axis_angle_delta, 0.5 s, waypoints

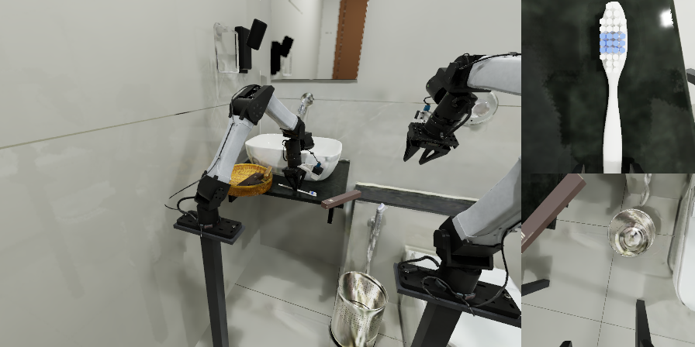R 228 -230 225, 37 22 -90, 17 -97 -17, 39. L 360 124 16, -5 -16 -99, -96 27 1, 28. Camera -502 -73 429, 86 36 -38, 39 -92 0

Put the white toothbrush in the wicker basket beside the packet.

right position: 0.0 0.0 0.0; rotation: 0.18 -0.59 0.78 0.1; gripper: 4.0
left position: -0.3 -0.1 -0.4; rotation: 0.58 0.57 -0.58 0.2; gripper: 2.3
